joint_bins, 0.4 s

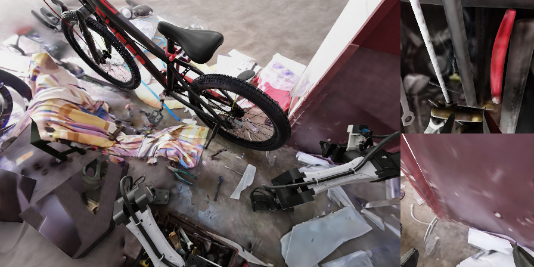R joints -74 66 78 -78 -52 -60, 185 -478 309, 83 -4 -56, -4 -100 1, 92. L joints -139 108 92 -69 -7 -30, -266 44 118, 2 -16 -99, -95 31 -7, 26. Camera -156 38 916, 51 3 -86, 6 -100 0

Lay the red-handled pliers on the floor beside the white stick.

128 128 128 128 128 128 255 126 138 137 125 132 124 77
